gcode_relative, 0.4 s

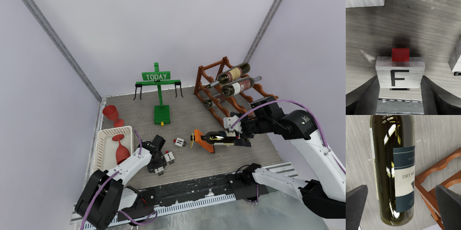R 186 -210 263, 32 47 -82, 95 -18 26, 87. L 139 169 18, 4 -3 -100, 26 -97 4, 49. Camera -27 107 824, 53 -8 -84, -17 -99 -1

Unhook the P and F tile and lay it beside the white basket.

T1 G91 G1 X0.0 Y0.0 Z0.0 A0.0 B0.0 C0.0 S88.0
T2 G91 G1 X0.0 Y-0.6 Z-0.1 A0.1 B-0.1 C0.2 S42.4
